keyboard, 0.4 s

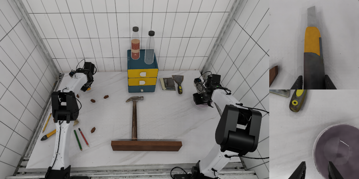R 388 716 523, 4 87 49, 97 -14 17, 36. L -364 771 674, -46 81 36, 45 -13 88, 31. Camera 805, 0 77 64, 100 0 0

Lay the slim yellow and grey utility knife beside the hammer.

L> x31
